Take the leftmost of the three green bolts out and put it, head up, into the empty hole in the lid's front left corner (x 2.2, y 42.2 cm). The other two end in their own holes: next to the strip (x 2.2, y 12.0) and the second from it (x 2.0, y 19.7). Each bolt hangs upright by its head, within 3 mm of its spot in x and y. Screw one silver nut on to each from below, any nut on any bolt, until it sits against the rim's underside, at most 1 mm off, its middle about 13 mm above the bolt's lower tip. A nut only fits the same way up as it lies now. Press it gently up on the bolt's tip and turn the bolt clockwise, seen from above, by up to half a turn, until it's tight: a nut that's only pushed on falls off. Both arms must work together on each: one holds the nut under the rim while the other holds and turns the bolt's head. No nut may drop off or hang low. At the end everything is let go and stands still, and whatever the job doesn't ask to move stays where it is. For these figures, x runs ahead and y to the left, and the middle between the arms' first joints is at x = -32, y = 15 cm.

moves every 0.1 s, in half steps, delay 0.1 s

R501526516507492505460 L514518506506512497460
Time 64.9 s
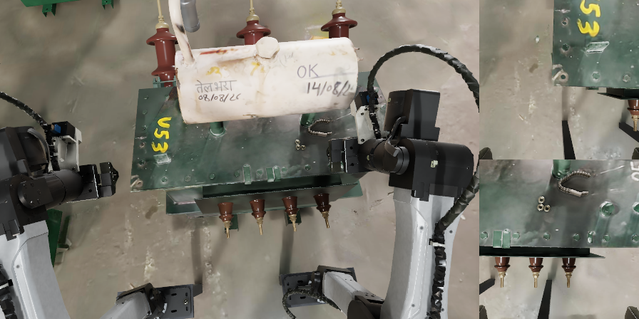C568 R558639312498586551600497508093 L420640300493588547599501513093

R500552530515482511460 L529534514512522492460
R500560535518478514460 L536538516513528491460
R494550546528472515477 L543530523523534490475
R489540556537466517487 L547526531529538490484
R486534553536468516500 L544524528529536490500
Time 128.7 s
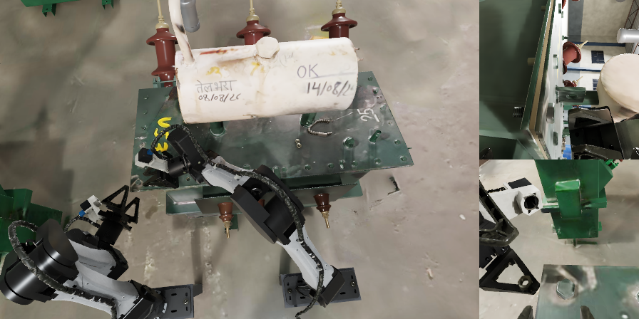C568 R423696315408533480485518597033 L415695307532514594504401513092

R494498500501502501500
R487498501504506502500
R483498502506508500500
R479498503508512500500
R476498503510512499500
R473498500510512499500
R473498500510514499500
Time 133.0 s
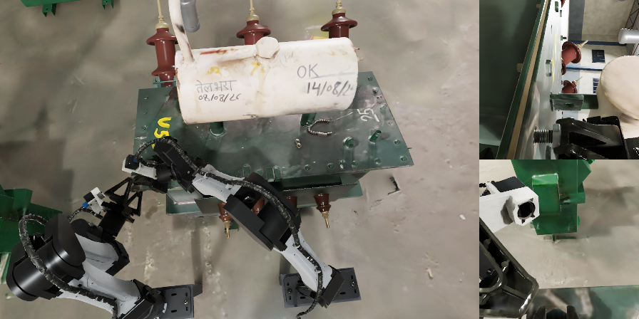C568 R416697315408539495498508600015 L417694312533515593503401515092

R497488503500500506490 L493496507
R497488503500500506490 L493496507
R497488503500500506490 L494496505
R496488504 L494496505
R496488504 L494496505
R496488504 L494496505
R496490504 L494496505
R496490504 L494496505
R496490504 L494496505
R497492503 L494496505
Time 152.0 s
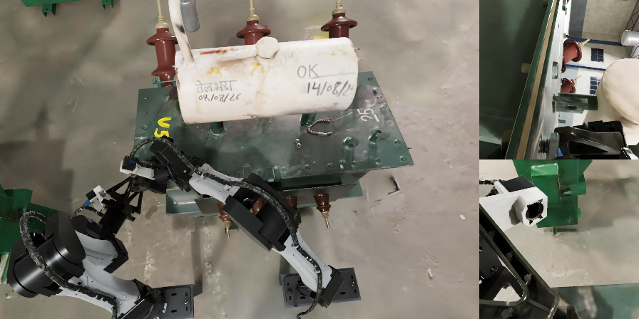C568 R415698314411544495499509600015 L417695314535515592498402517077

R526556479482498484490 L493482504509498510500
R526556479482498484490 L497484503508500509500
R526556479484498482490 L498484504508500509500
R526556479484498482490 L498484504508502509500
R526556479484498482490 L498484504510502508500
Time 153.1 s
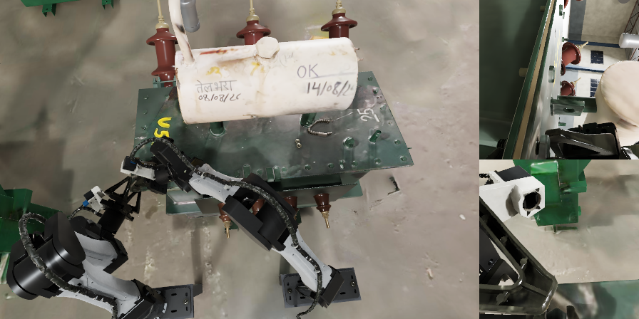C568 R416700314411545495499509600015 L416694314533515593499401517077

R527570476485512489490 L501486504508502506500
R527570476484514488490 L503482503510504508500
R525574474482516484490 L503482503510504508500
R527578473481518482490 L504482504510504508500
R527580473481516479490 L504482504510504508500
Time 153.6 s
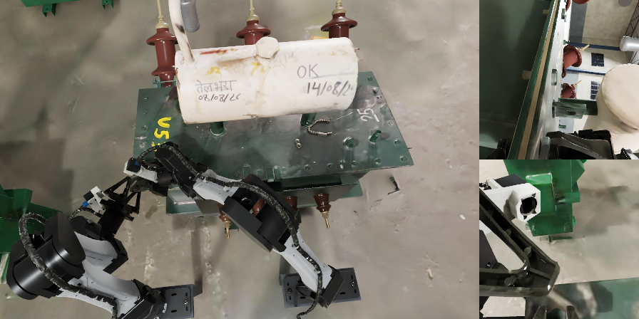C568 R416700315408538500503508600015 L415695314532516593498402517077

R527578473480500478490 L506482503510506508500
R528574472480484475490 L506482503508506506500
R528574472480484475490 L506484503508506506500
R528574472481486476490 L507484505508506506500
R530572473481492476490 L507482505508506506500
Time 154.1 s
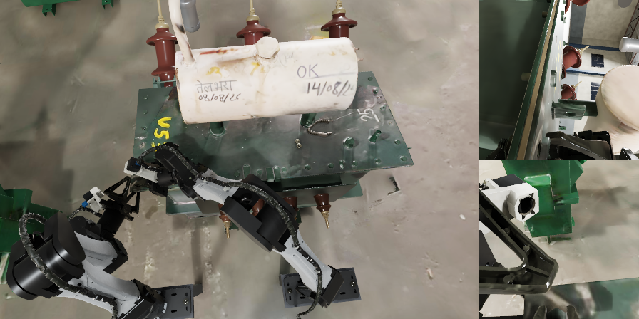C568 R416700315408538500503508600015 L415695314531516594498401517077

R528572474480494478490 L506482503510506508500
R528570474480494478490 L507484502510506508500
R528570474480496478490 L507484502510506508500
R528570474481496479490 L507484502510506508500
R528568474481496479490 L507484502510506508500
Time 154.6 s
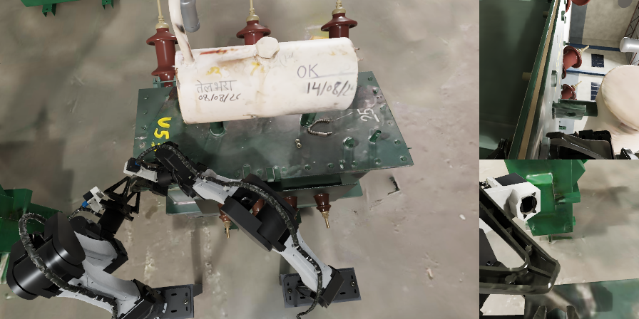C568 R416700315408539499502507600015 L415695314532516594498402517077

R528568474481496479490 L507484502510506508500
R528568474481496479490 L507484502510506508500
R528568474481496479490 L507484502510506508500
R528566474481496479490 L507484502510506508500
R528566474481496479490 L507486505510506508500
R528566474481496479490 L508486506508504506500
R528564474481496479490 L510488508508504506500
R528564474481496479490 L507488507508502506500
R528564474481496479490 L507488507508502506500
R527562476481496479490 L507488507508502506500
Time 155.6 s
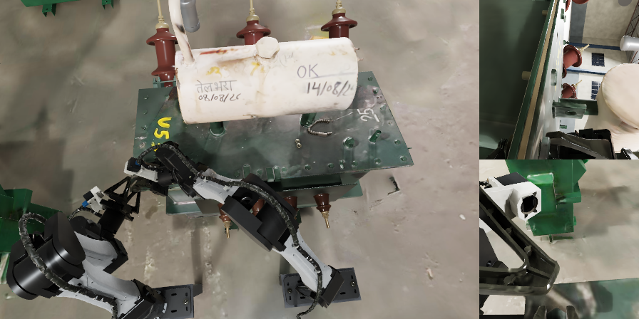C568 R416700315408539498501508600015 L416695314532516593499401517077

R527562476481498479490 L507488507508502506500
R527560476481498479490 L505488506508502506500
R525558474481498479490 L504488507508502506500
R525556474481498479490 L501488504508502506500
R525556474481498479490 L501488504508502506500
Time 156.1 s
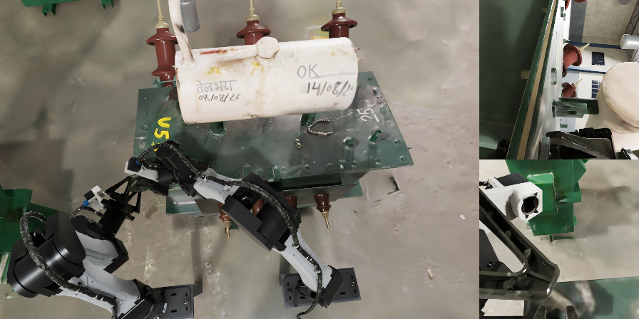C568 R416700315408539498501508600015 L416695314533516593500401517077

R525554474481498479490 L501488504507502505500
R525554474481498479490 L501488504507502505500
R525552474481498479490 L501488504507502505500
R525550474481498479490 L501488504507502505500
R525550474481498479490 L501488504507502505500
R519536480487506480490 L501488504507500505500
R512518486491514481490 L500488503507500505500
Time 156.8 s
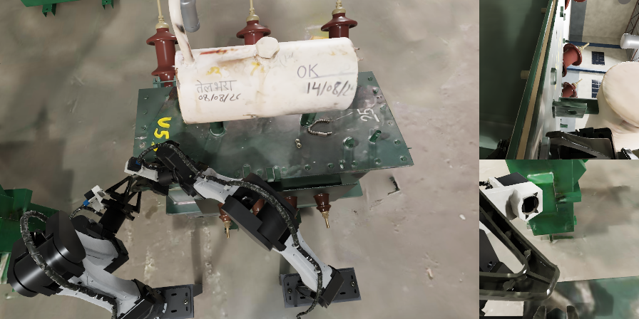C568 R416700315408539498502508600015 L416695315533515593500401516077

R506500492495522483490 L500488503507500505500
R500484497499528487490 L499486501507500505500
R502482496499538490490 L499486501507500505500
R503482497499548493490 L499486501507500505500
R504480499499556496490 L499486501507500505500
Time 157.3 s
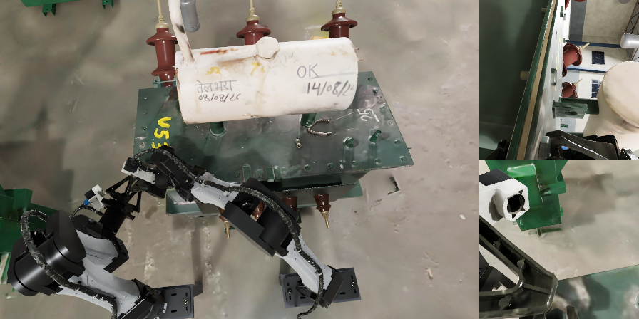C568 R416700315412545512517507598015 L416695315533515593500401516077

R503480500497558497490 L499486501507500505500
R504478502496558498490 L499486501507500505500
R506478500494558500490 L499486501507500505500
R508480500496560501490 L499488501507500505500
R508478500497560500490 L499486501507500505500
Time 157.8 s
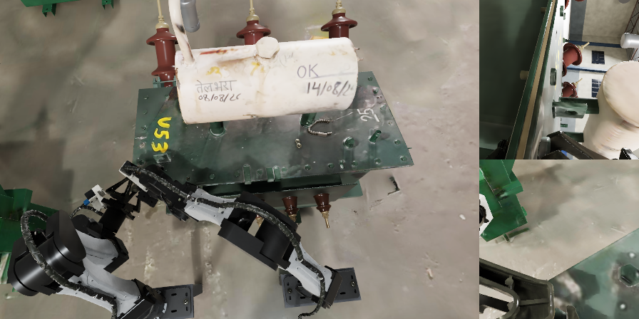C568 R417700316423549542550504587015 L416695315533515593500401516077

R508478500496544501490 L499486501507500505500
R506474500497526503490 L499486501507500505500
R504476502496512504490 L499488501507500505500
R503478500496506504490 L497488503507498505500
R500500500500500500490 L497488503507498505500
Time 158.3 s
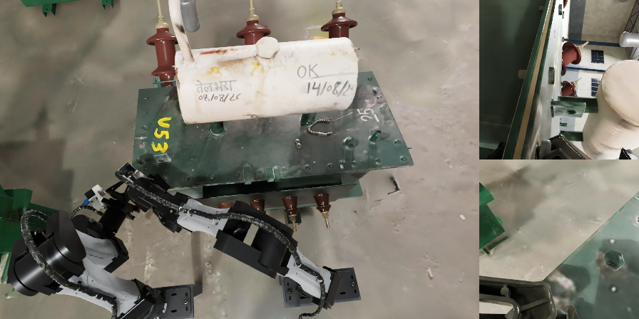C568 R418700316434549556566504575015 L417695315534515593500401516077

L497488503507498505500
L497488503507498505500
L497488503508500506500
L497486503507500507500
L497486503507500507500
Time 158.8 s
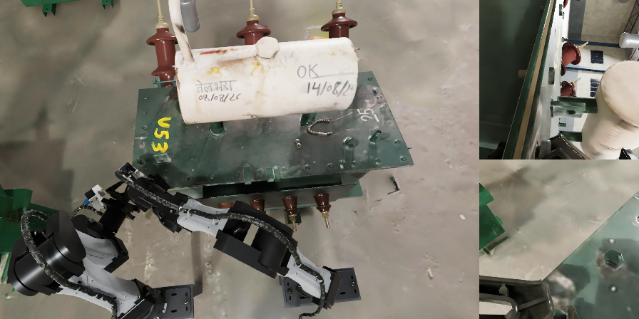C568 R418699316434549557566504575015 L417695315534515593499401516077

L497486503507500507500
L497486503507500507500
L497486503507500507500
L497486503507500507500
L497486503507500507500
L497486503505500506500
L497486503505500506500
L497488503505498506500
L497488503506498503500
L497488503506498503500
R501502499497500500531 L496488501506498503500
R500500497497500500531 L497488503506498503500
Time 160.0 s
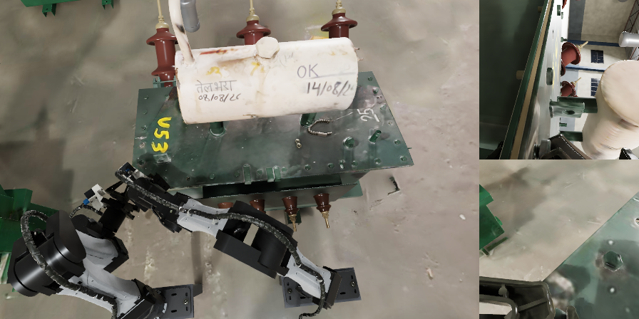C568 R418699316434549557567503575018 L417694315534515593500401515077

R499498499499500501525 L497490503506498503500
R491494490 L500490500505500506500
R489494488498496504500 L500488500505500506500
R489494488498496504500 L500488500505500506500
R489494488498494504500 L500488500505500506500
R489490491498486504500 L500488500505500506500
R489486494498476507500 L500488500505500506500
R487484495497468508500 L500490500505500506500
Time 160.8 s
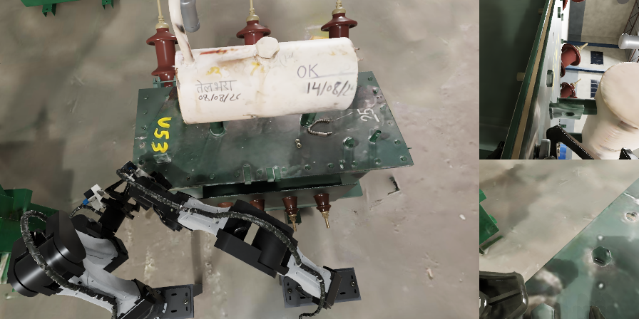C568 R419700317436550558568502573045 L416694315533515593500401516077

R489484497497464508500 L500490500506500503500
R489482494500456508500 L500490500506500503500
R489480491501448510500 L500492500506500503500
R489480488501444510500 L500492500506500503500
R489478488502442511500 L500492500506500503500
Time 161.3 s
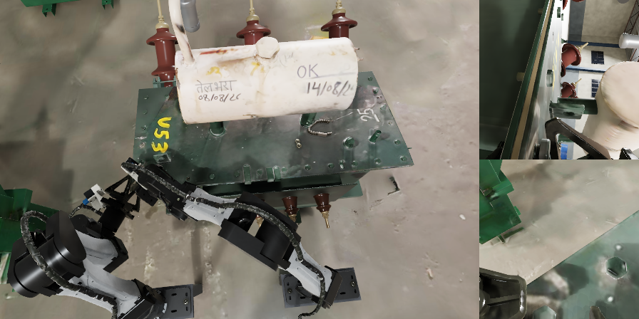C568 R418700317424551541550507586045 L416694315533515593500401516077

R488478490504440513500 L501492499506500503500
R485478489504440513500 L501494499506500503500
R483480491504440513500 L501494499506500503500
R486482488504440513500 L501494499506500503500
R488482487504440513500 L501494499506500503500
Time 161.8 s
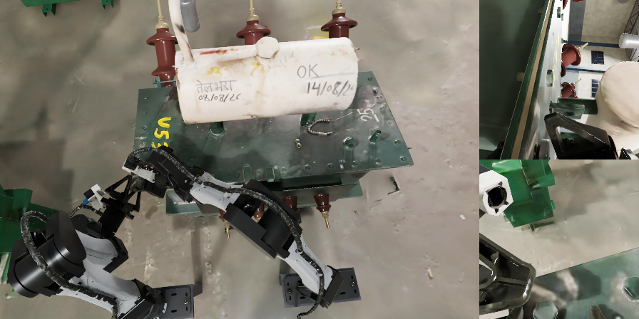C568 R418700317414549513520508598045 L416694315533515593500401516077

R491482487501442513500 L501496499506500503500
R495484486501456510494 L501496499506500503500
R501484486501472510494 L501494499507500505500
R502484490502484509500 L501494499506500503500
R498484491501492507500 L501494499506500503500
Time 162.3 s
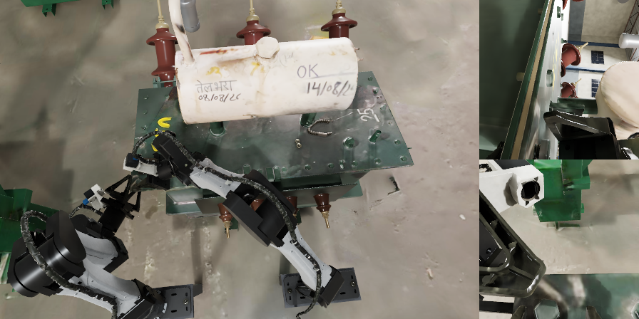C568 R417700316412547491494509599040 L416694315533515593500401516077

R496484496501494507460 L501494499506500503500
R496484498500496506460 L501494499506500503500
R496484501501498507482 L501494499506500503500
R496484504501500507483 L501494499506500503500
R496484504501500507483 L501494499506500503500
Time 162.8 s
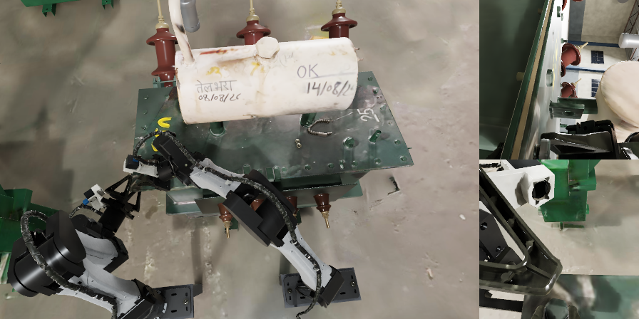C568 R417700315412546488491509599017 L416694315533515593500401515077

R496484504503500506490 L500492500506500503500
R495482507501516504490 L500492500
R495480507501532504490 L500492500
R495480507501548501490 L500490500
R494476511501558499490 L500490500
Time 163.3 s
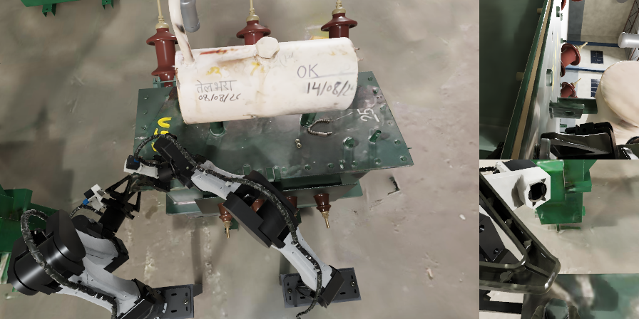C568 R418700315411545494497509600017 L416694315533514593500401515077

R494476514501562499490 L499490501504500504500
R494474517501564501490 L497488503504500504500
R495474515501564501490 L497488503504500504500
R496472517503564503490 L497488503
R498472518503564503490 L497488503
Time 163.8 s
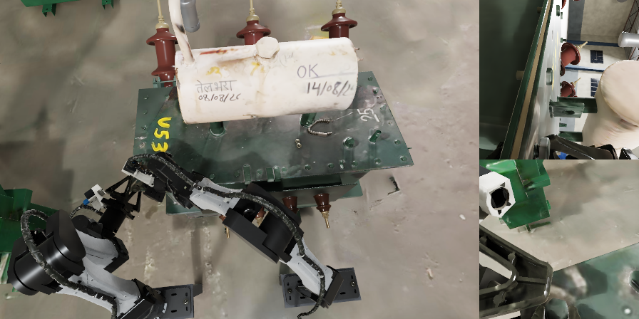C568 R418700315417550523531508595017 L417694315533514593500401515077

R499470517504564504490 L497486503
R501466518504566504490 L497488503
R503466519504566504490 L499488501
R503464519503550506490 L499488501
R502464520504532507490 L499488501
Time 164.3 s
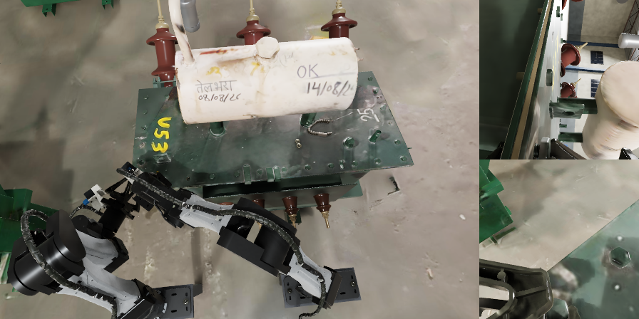C568 R419700315432553551562504578017 L416694315533514593500401515077

R500464521504518510490 L497488503504500504500
R499468520504512510490 L496488504504498504500
R500500500500500500490 L497488503504498504500
L496488504504498504500
L497488503504498504500
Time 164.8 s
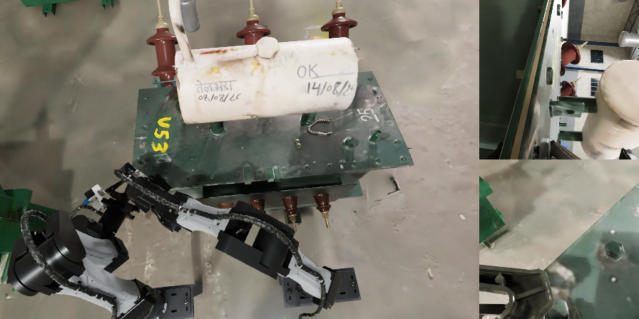C568 R419700315435553555567504574017 L417694315533515593500401515077

L497488503504498504500
L497490503504498504500
L497490503504498504500
L497490503504498504500
L497490503505498506500
L497490503504498504500
L497490503504498504500
L497490503504498504500
L497490503504498504500
R500498500500500500530 L497490503504500504500
R500498500500500500530 L497492503506500503500
R500498500500500500524 L499492501507500505500
R493498493 L500492500507502505500
R493498490 L499490501507502505500
R493498490 L499490501507502505500
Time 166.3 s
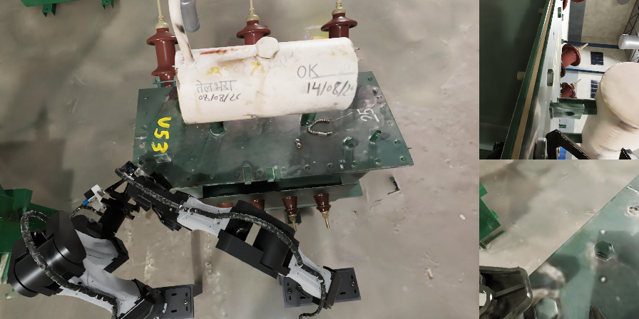C568 R420700316437553557568503573045 L416694315533515593499401516077

R489492494500488506500 L500490503507502505500
R485490495500478508500 L500490503507502505500
R480486496502468511500 L499490501507502505500
R479482498502464514500 L499490501507502505500
R478482493504454516500 L500488503507502505500
R479482492502448514500 L500488503507502505500
R479480489504444516500 L500488503507502505500
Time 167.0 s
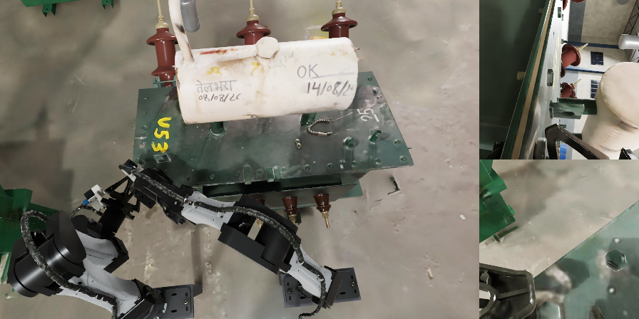C568 R419700316428553545555506583045 L416694315533515593499401516077

R482480489505442514500 L499488501507502505500
R482480489505440514500 L500488503507502505500
R481480488504440513500 L500488503507502505500
R484482488504440513500 L499488501507502505500
R487484485502440511500 L499488501507502505500
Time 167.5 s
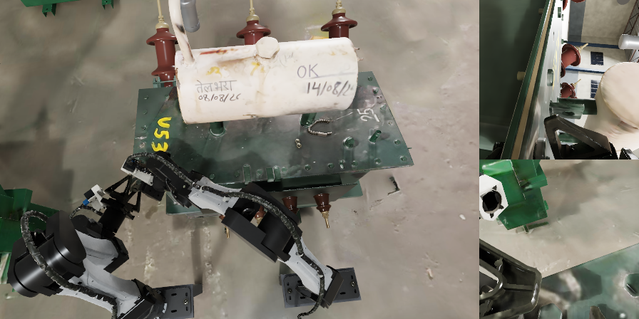C568 R417700316415550519526508596045 L416694315533515593499401516077

R488484484501440513500 L499488501507502505500
R491484484501440513500 L500488503507502505500
R495484483501456510494 L500488503507502505500
R499488482501470510494 L500488503507502505500
R501486486501484507500 L499488501507502505500
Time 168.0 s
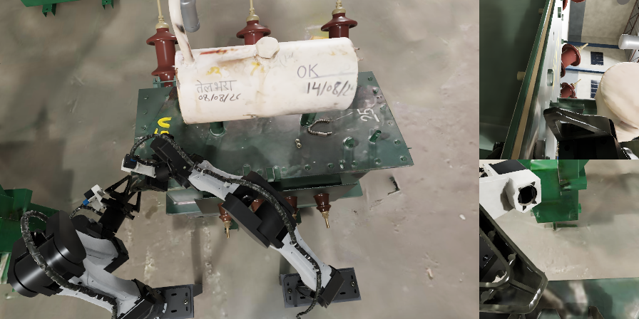C568 R416700316412547493496508600042 L416694315533515593499401516077

R496486490498490507500 L499486501507502505500
R495486494498494507460 L500486503507502505500
R494486497498494507460 L500488503507502505500
R493486498500496506482 L500486503507502505500
R493486498500496506483 L497486503507502505500
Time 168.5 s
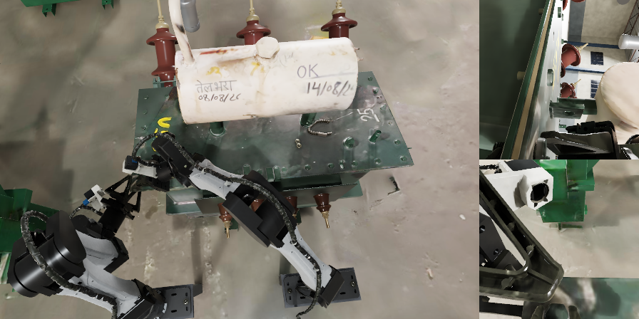C568 R417700315412546489492508599017 L416694315533515593499401516077

R493486498500496506483 L497488503507502505500
R493486498500512506490 L500488503507502505500
R493484501500528503490 L500488503505502506500
R494484503500542503490 L499488501507502505500
R493480504500552500490 L500488503507502505500
R493478507500556500490 L499488501507502505500
R493476507500558500490 L499488501505500506500
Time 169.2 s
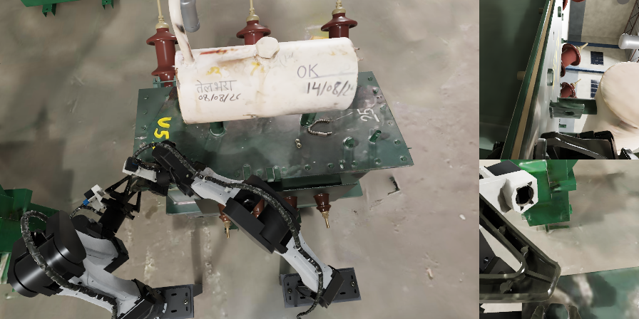C568 R417700315411546505509508599017 L416694315533515593499401516077

R493476507500558500490 L497488503505500506500
R495476507500558500490 L499488501507500505500
R497476508501558501490 L499490501507500505500
R497474508501560501490 L499490501507500505500
R498472510501560504490 L499488501507502505500
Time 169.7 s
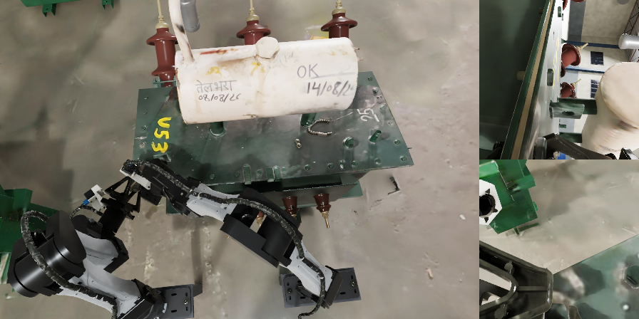C568 R418700315420551533542506591017 L416694315533515593499401516077

R499470511501560504490 L499488501507502505500
R501470510503544506490 L500488503507502505500
R500470508501528507490 L500488503507502505500
R498470510501516507490 L499490501505500506500
R497470508500508508490 L497490503505500506500
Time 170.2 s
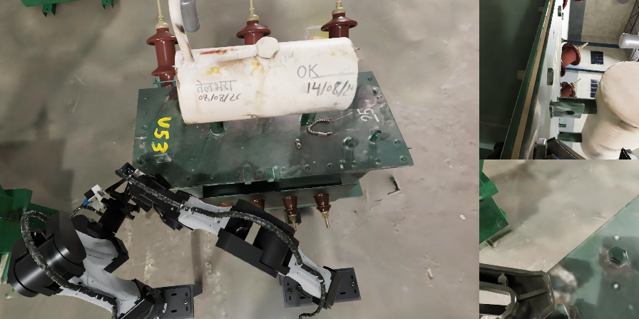C568 R418700315433552553563504577017 L416694315533515593499401516077

R500500500500500500490 L497490503505500506500
L497490503505500506500
L497490503505500506500
L497490503505500506500
L497490503505500506500
L497490503507500505500
L499492501507500505500
